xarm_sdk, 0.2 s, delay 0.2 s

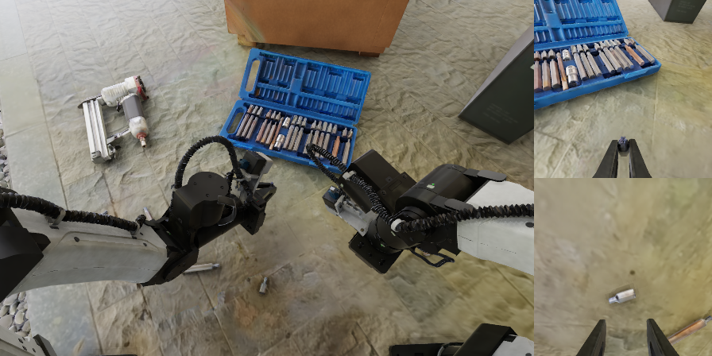R 197 -203 48, 14 -9 -99, 70 -70 16, 36. L 311 -18 58, 60 -69 -40, -72 -69 10, 10. Camera 54 -5 549, 50 -2 -87, -3 -100 0
right.set_servo_cartesian([197.1, -203.1, 48.0, 170.7, -1.8, 45.1])
right.set_gripper_position(321)
left.set_servo_cartesian([311.4, -17.7, 58.4, 166.0, -65.5, -33.5])
left.set_gripper_position(93)

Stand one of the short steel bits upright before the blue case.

right.set_servo_cartesian([211.3, -192.0, 59.1, 162.9, 9.2, 99.5])
right.set_gripper_position(330)
left.set_servo_cartesian([347.6, -51.3, 58.1, 180.4, -75.2, -47.1])
left.set_gripper_position(0)
